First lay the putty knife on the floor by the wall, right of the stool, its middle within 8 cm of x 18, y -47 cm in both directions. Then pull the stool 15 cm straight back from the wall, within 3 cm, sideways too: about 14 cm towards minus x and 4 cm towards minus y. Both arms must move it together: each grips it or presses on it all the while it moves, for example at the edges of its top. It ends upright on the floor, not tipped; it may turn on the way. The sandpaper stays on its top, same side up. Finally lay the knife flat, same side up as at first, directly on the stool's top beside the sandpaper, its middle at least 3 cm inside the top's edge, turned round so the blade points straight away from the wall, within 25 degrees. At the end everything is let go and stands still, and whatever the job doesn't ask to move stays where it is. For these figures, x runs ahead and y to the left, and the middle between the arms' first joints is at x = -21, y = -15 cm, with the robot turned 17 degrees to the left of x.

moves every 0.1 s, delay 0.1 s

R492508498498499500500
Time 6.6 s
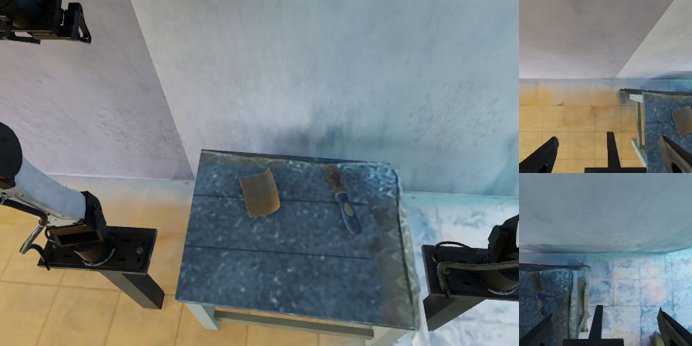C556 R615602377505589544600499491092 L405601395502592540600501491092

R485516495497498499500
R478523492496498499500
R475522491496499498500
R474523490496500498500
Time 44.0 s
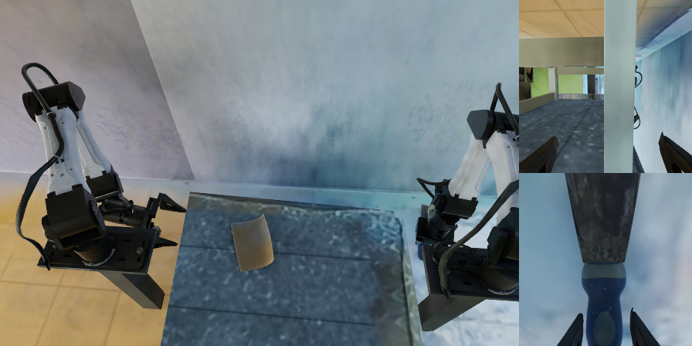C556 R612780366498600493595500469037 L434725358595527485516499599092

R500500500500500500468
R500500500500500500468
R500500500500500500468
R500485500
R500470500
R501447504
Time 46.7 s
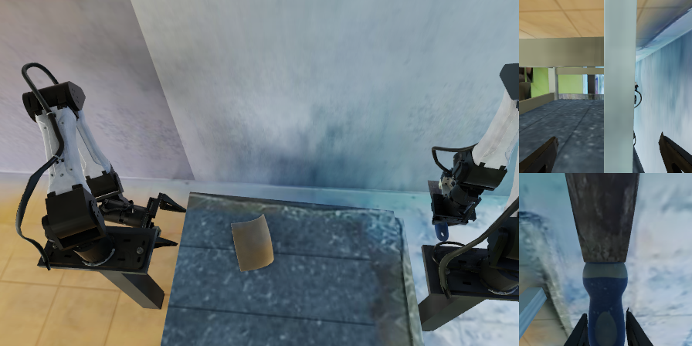C556 R612742367499600494599500488033 L434725358595527485516499599092

R495446499500469500490
R496446498500469500490
R497446501501469499490
R496446502501469499490
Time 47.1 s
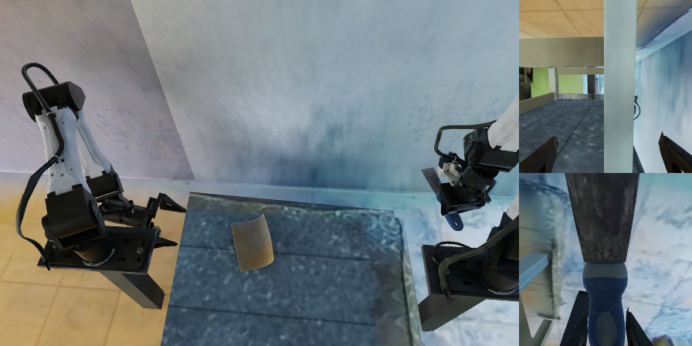C556 R611725365500600493599501513033 L434725358595527485516499599092

R496447501501469500490
R494451500501469500490
R492454499501469500490
R488460498500469499490
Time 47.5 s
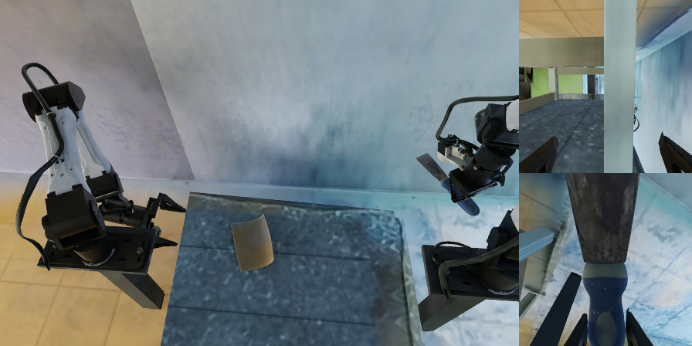C556 R610703364503600494590500544033 L434725358595527485516499599092

R487464499500469499490
R484469500501470500490
R483471502502470500490
R480475503502471500490
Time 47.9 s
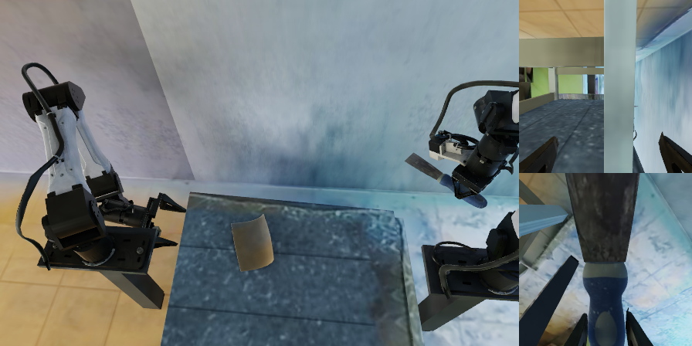C556 R605692360504600494573501569033 L434725358595527485516499599092

R478477503502471500490
R476481502501471500490
R474482502502472500490
R472485502502472500490
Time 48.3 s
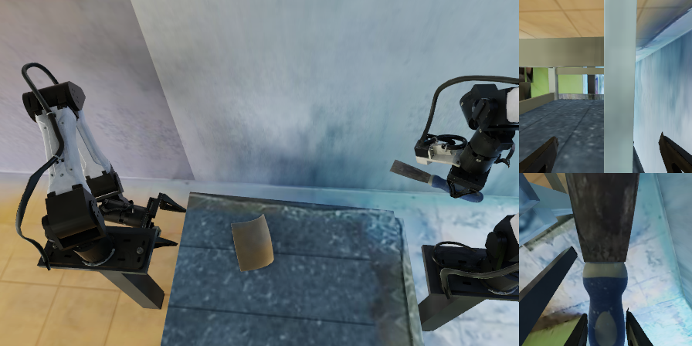C556 R597685357505600496549501587033 L434725358595527485516499599092

R470487501502472500490
R468491498501473500490
R467493497500473500490
R466496495500474500490
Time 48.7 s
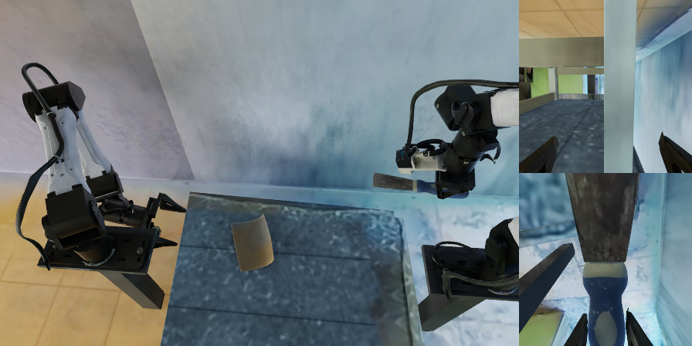C556 R588682355506600499521500598033 L434725358595527485516499599092

R465497494500474500490
R464498494500474500490
R464499494500474500490
R463499494500474500490
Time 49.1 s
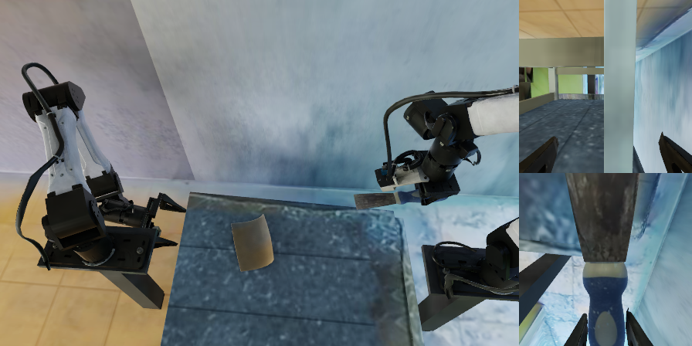C556 R577682351506600500492500600033 L434725358595527485516499599092

R462500495500474500490
R461501496500474500490
R461502496500474500490
R460502495500474500490
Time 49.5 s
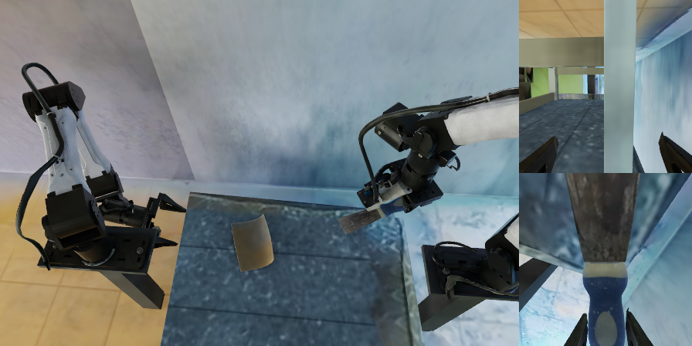C556 R566683347506600502464500593033 L434725358595527485516499599092

R460502495500474500490
R459502494500474500490
R459502494500474499490
R459502494500474499490
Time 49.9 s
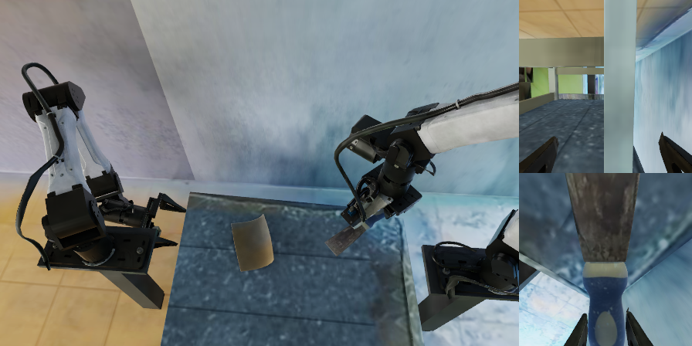C556 R555683344505600503440500580033 L434725358595527485516499599092

R459503494500473500490
R460503493500473499490
R459504492500472499490
R459504491500472499490
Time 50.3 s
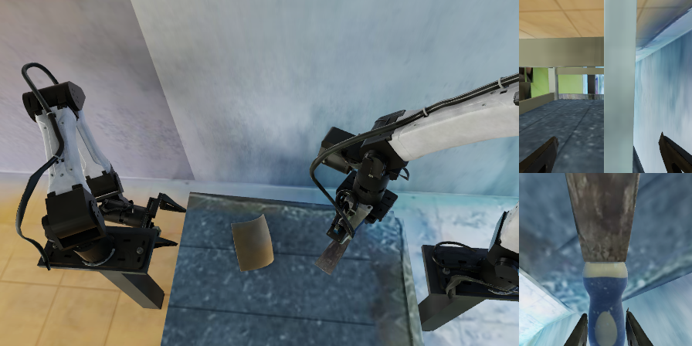C556 R542684341503600505420499560033 L434725358595527485516499599092

R460505491499472499490
R462509491499473499490
R465513491499474498490
R475513492499481498490
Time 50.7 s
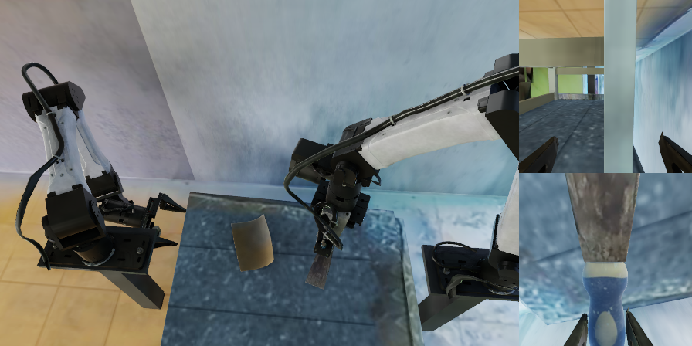C556 R530685338500600506407498536033 L434725358595527485516499599092

R483517495499486498490
R487520497500491499490
R488521498500492499490
R491520497499494498490
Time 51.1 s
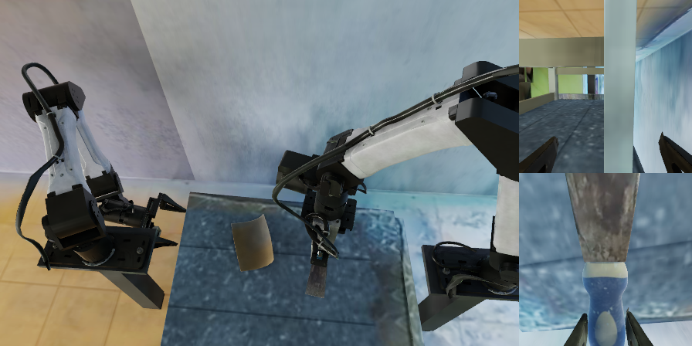C556 R526689336500600506403499523033 L434725358595527485516499599092

R493517498499495498490
R494515498499496498490
R494514498499497498490
R495515498499498498490
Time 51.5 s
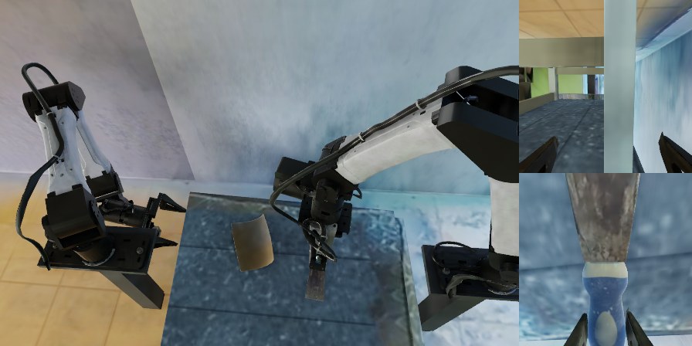C556 R525693336500600506402499520033 L434725358595527485516499599092

R496515499
R496515498
R498513498
R499511497499498498490
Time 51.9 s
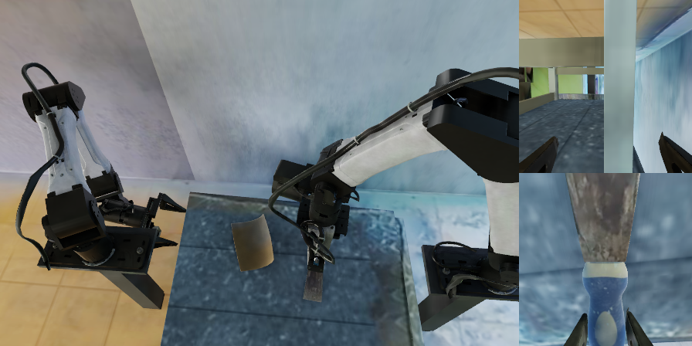C556 R524695336500600506402498520033 L434725358595527485516499599092

R499510497499498498490
R500509497499498497490
R502509496499498497490
R501509496499498497490
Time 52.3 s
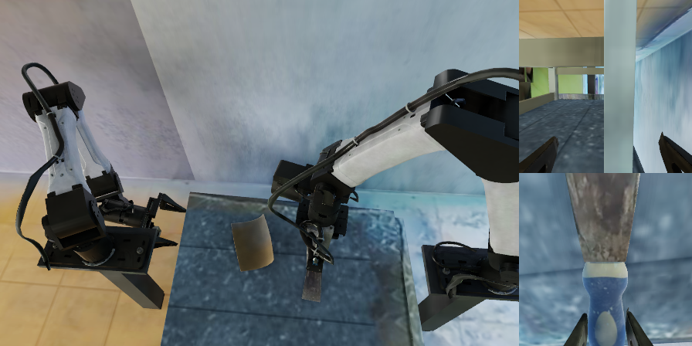C556 R524696337499600506402498520033 L434725358595527485516499599092

R501507497499499497490
R499504499
R497500501
R496498502
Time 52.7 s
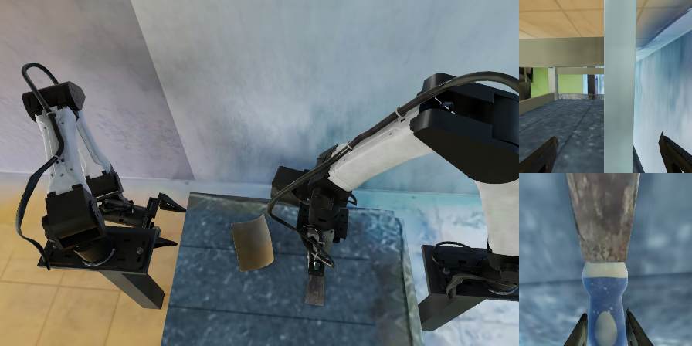C556 R524698335502600505402501519033 L434725358595527485516499599092

R497498501
hold
hold
hold
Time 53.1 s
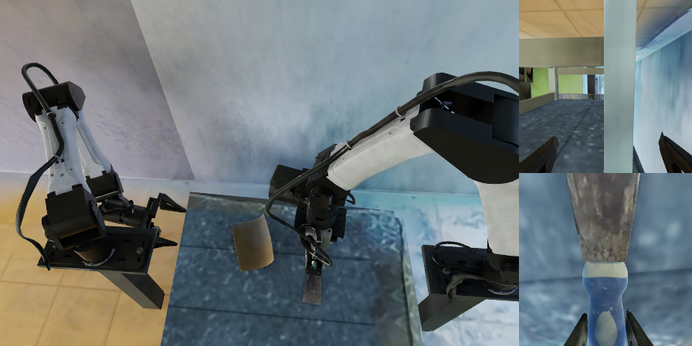C556 R523698336501600505402500518033 L434725358595527485516499599092

hold
hold
hold
R500500500500500500528
R500500500500500500528
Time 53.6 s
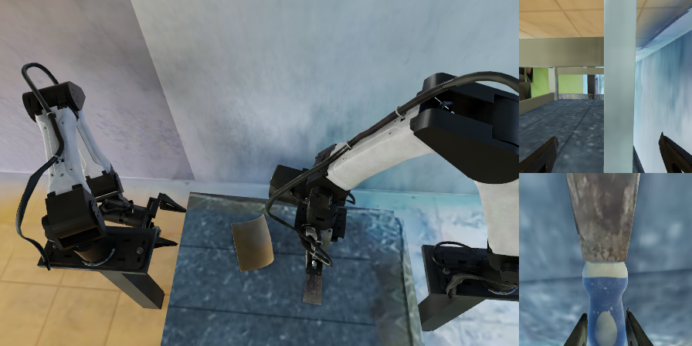C556 R523698336501600505402500518034 L434725358595527485516499599092

R500500500500500500523
hold
hold
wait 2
R501491500500500500532
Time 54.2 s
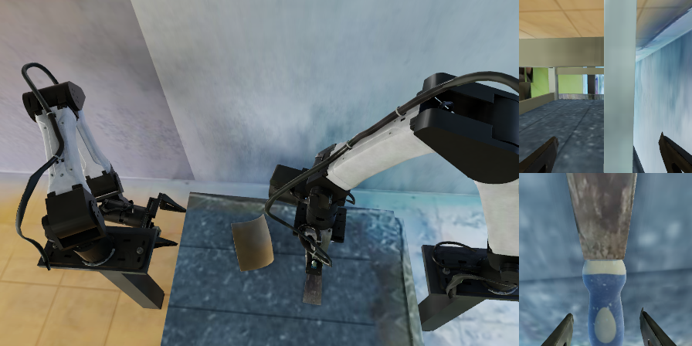C556 R523698336501600505402500518059 L434725358595527485516499599092

R501481500500500500532
R498461501501500502516
R492443503502500505500
R486436506503500507500
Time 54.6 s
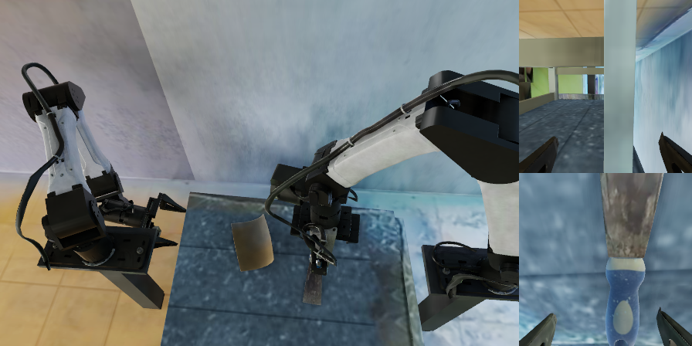C556 R527693334508600503402507518091 L434725358595527485516499599092

R486440506503500507500
R491463504502500506500
R494480503502500505500
R497490502501500503500
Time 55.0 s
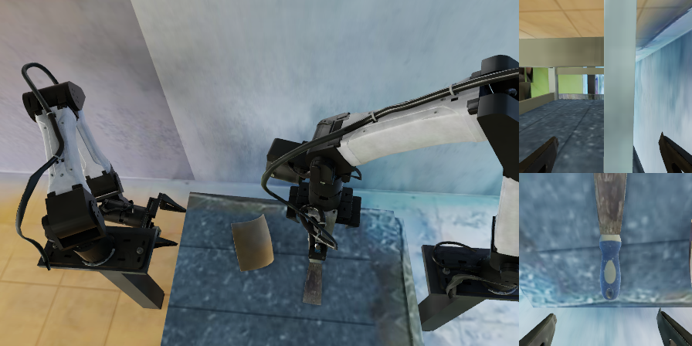C556 R524678336504600504402503518091 L434725358595527485516499599092

R497491501501500503500
R497491502501500503500
R496492502501500503500
R496492502501500503500
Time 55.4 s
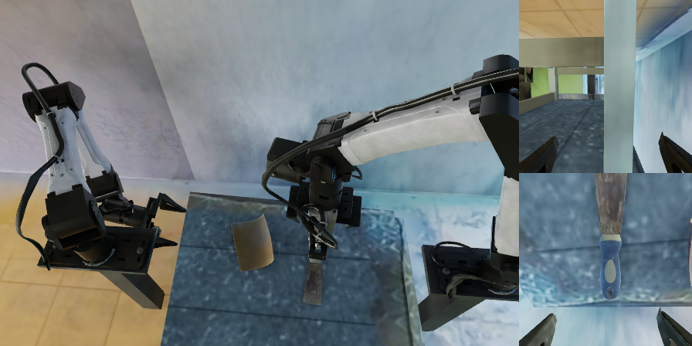C556 R524678336504600504402503518091 L434725358595527485516499599092

R497493502
R499496501
hold
hold
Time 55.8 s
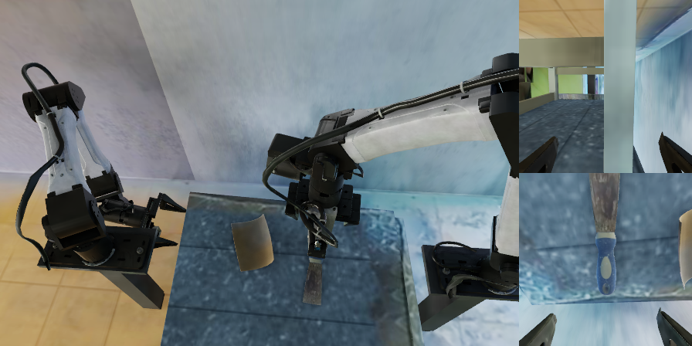C556 R523676336501600505402500518091 L434725358595527485516499599092

hold
hold
hold
hold
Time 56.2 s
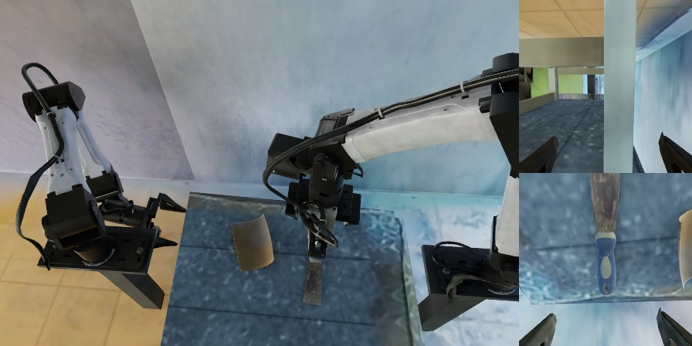C556 R523676336501600505402500518091 L434725358595527485516499599092

hold
hold
hold
hold
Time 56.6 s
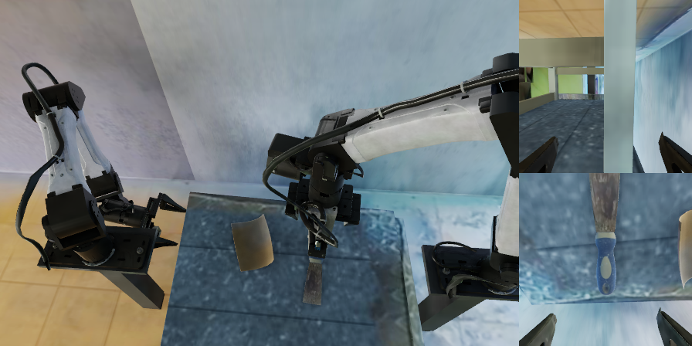C556 R523676336501600505402500518091 L434725358595527485516499599092

hold
hold
hold
hold
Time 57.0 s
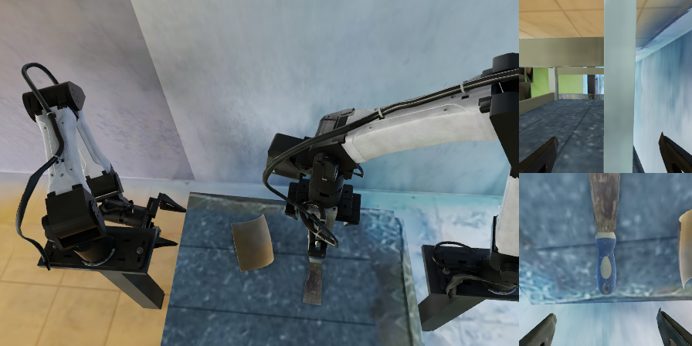C556 R523676336501600505402500518091 L434725358595527485516499599092

done
